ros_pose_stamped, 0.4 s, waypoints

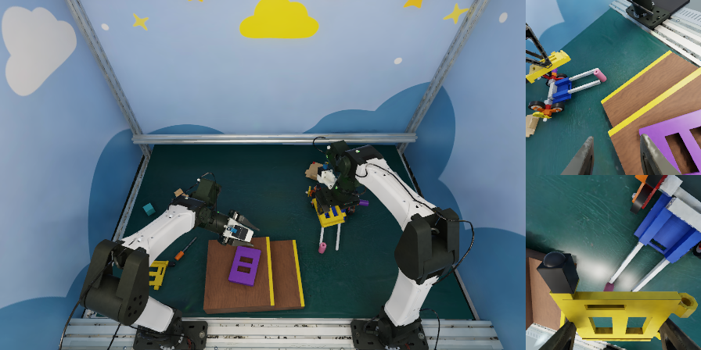R 326 -168 158, 1 15 -99, 32 -94 -14, 76. L 235 75 156, -11 -86 -50, -83 36 -42, 40. Camera -126 36 892, 63 1 -78, 0 -100 -1
right_pose: {position: {x: 0.3262, y: -0.1675, z: 0.1575}, orientation: {x: -0.984, y: -0.163, z: -0.016, w: 0.072}}
right_gripper: {position: 0.0762}
left_pose: {position: {x: 0.2353, y: 0.0753, z: 0.1556}, orientation: {x: 0.388, y: -0.775, z: 0.413, w: 0.279}}
left_gripper: {position: 0.0404}

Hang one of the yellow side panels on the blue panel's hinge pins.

right_pose: {position: {x: 0.3184, y: -0.0929, z: 0.1606}, orientation: {x: -0.991, y: -0.033, z: 0.028, w: 0.123}}
right_gripper: {position: 0.0361}
left_pose: {position: {x: 0.2235, y: 0.0708, z: 0.1522}, orientation: {x: 0.332, y: -0.819, z: 0.440, w: 0.158}}
left_gripper: {position: 0.0395}
